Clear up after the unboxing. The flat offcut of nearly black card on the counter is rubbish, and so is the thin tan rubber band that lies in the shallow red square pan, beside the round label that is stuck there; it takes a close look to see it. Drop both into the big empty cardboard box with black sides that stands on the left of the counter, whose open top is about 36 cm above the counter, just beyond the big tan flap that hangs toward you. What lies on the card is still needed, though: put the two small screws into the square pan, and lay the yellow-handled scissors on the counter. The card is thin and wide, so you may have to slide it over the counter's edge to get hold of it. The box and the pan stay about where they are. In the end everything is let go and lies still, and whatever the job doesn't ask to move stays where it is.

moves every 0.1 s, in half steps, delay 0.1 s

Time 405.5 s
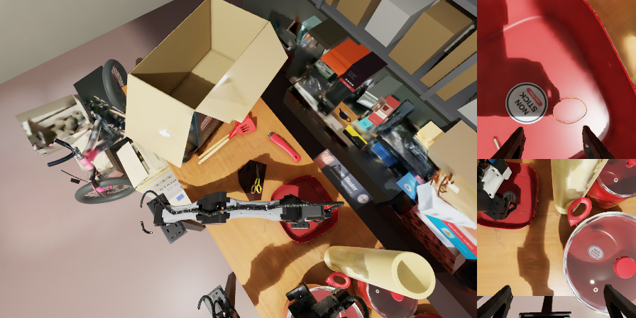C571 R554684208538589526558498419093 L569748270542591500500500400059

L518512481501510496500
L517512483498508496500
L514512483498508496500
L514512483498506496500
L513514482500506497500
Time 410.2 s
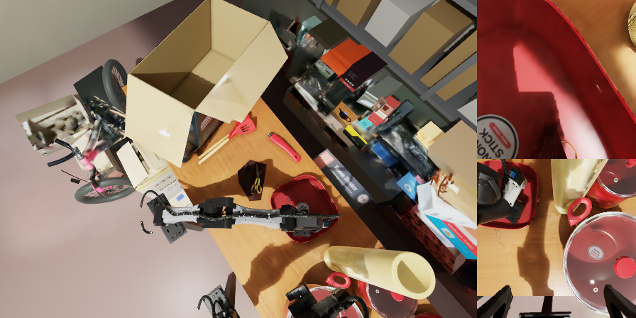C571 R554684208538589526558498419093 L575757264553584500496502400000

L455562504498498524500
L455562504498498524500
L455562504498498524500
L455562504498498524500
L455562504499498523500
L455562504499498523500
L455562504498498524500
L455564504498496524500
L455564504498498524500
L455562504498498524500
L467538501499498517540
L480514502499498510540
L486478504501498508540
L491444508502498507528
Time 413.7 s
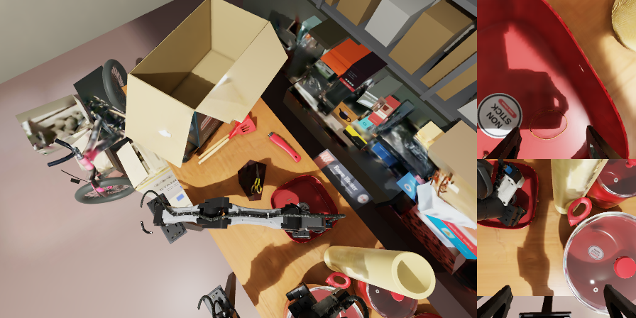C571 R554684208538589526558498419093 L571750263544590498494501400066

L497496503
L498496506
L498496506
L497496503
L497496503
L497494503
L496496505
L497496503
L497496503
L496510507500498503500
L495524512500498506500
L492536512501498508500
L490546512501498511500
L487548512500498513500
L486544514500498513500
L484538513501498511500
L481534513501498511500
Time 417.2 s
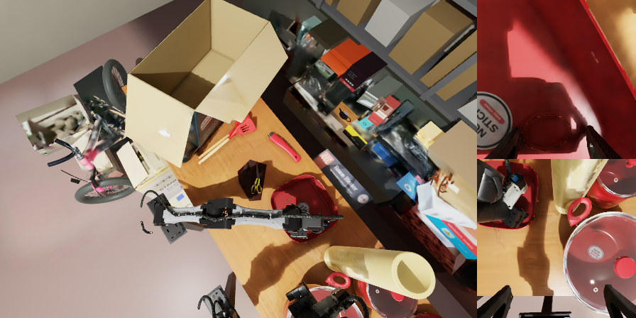C571 R554684208538589526558498419093 L569758263539592498494501400066

L457570513501498524492
L457568513501498524492
L457570513501498524492
L457570513501498524492
L457570513501498524492
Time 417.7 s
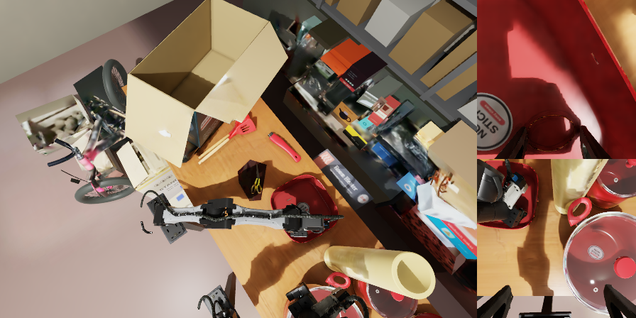C571 R554684208538589526558498419093 L569758263539592498494501400052

L456570512501496524492
L454570514501496524492
L456568512501498524492
L456568512501498524495
L456568512501498524495
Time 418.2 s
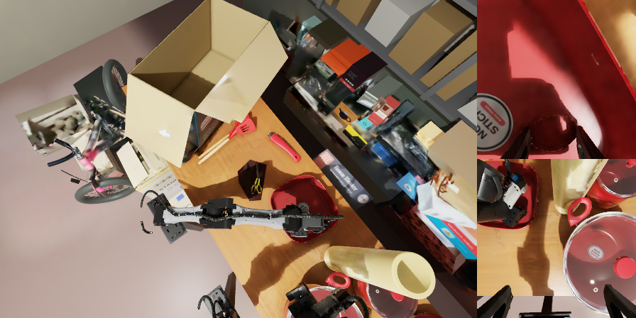C571 R554684208538589526558498419093 L569758263539592498494501400047

L456568512501496524506
L456568512501496524500
L456568512501498524500
L456568512501498524500
L456568512501498524500
L456568512501498524500
L456568512501496524500
L456568512501496524500
L469540508500498518500
L482514506501498511500
L486508504501500508500
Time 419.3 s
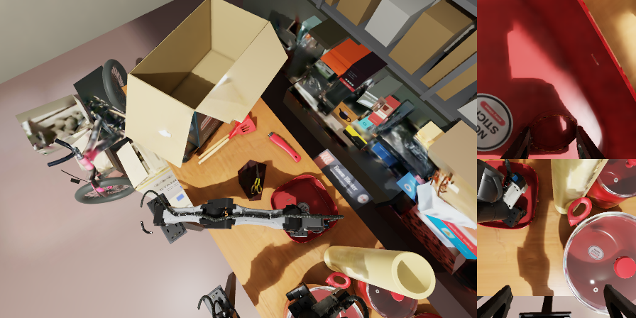C571 R554684208538589526558498419093 L569758263539592498494501400047

L485478503500500506500
L485448503500500503500
L486420501500500500500
L492420501
L491398508500498487500
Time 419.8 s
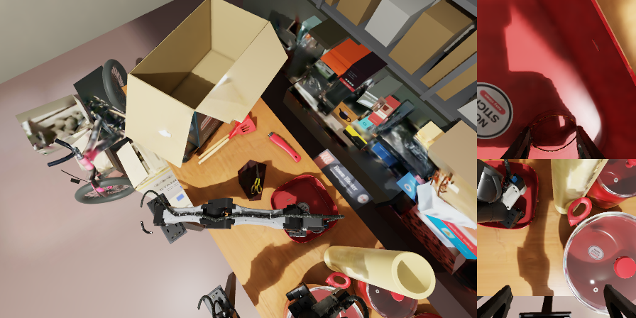C571 R554684208538589526558498419093 L567756263534594499494501400047

L483382514500494484500
L474360518503492481500
L489366519503492479500
L483372530502490476500
L471388541505484475500
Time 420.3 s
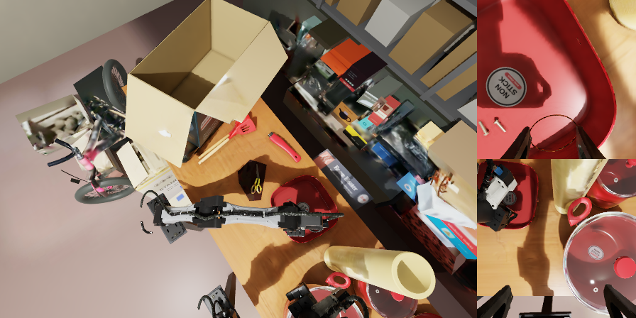C571 R554684208538589526558498419093 L563743263537593499494501400047

L462390551507480477500
L483396541506482474500
R497506510500498500460 L491384542506482468500
R495512522499496502460 L484386544507482467500
R491518532499494502479 L469384549507480467500
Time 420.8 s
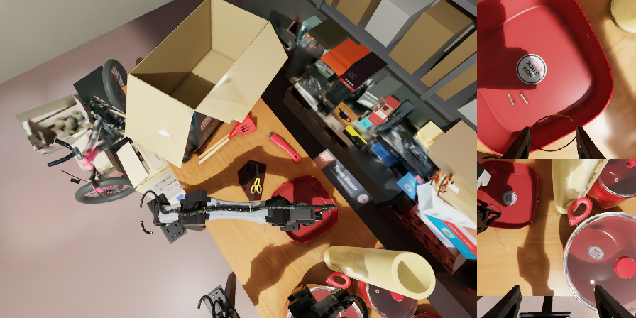C571 R554684209538589526559499419065 L555733269542591503501504400047

R496514523 L484394544507482470500
R499516523498498499500 L487388544506482468500
R499518526498498499500 L482388545507480467500
R496522536 L466388550507478470500
R499514526 L474400543506482471500
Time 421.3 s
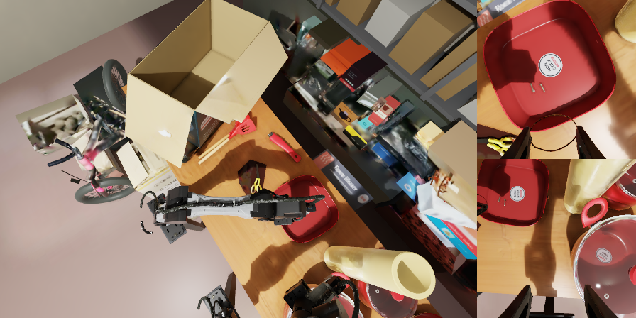C571 R551688215534590527564499423054 L548722275549586510508506401047

R499514526500500497500 L477392543506482468500
R501516527500498497500 L472394545507480470500
R497522534498496499500 L462390551507478470500
R499514526 L472402542506482471500
R501516527500500497500 L468398544506482471500
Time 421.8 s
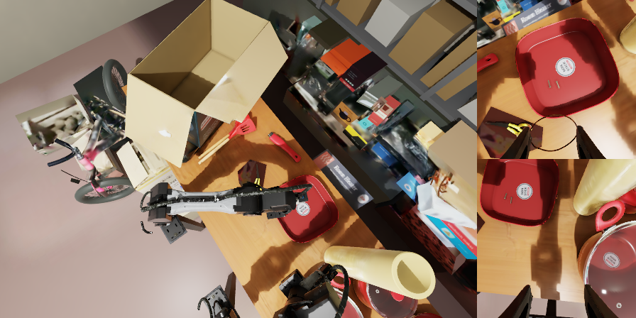C571 R549691221533590528567499426054 L542710282557581516517508402047

R501520530498498499500 L465398544507480470500
R499526536 L457394550507478470500
R502518528 L466406540508482472500
R502520528498500499500 L465400541506482471500
R501520530498498499500 L461402543508480472500
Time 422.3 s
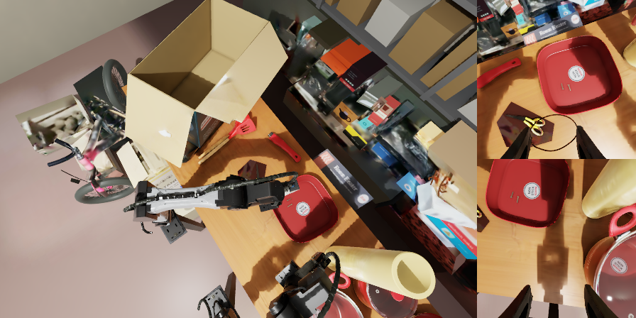C571 R548694227532590529569498428054 L536698288563574523525509404047

R497526537497496500500 L452396551508478472500
R501520527 L459410542506482474500
R502522528500498500500 L455408541506482474500
R501522530498498499500 L452406541506480474500
R497526537498496499500 L444398547508478472500
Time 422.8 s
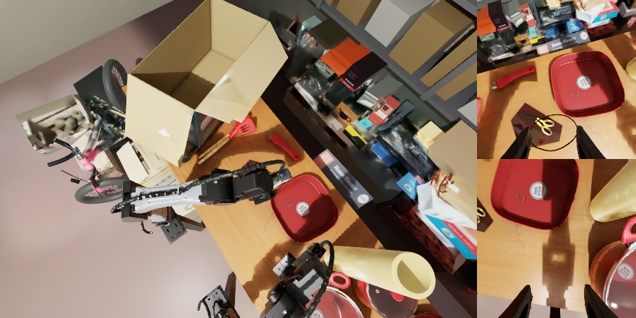C571 R546697232530591529572498431054 L531687294568567530533509406047

R499520528 L452412538507482477500
R501522527498498499500 L451404539506482474500
R500522531498498499500 L449398541508482472500
R496526539497496500500 L441386547509478468500
R499522528 L452394535509482471500
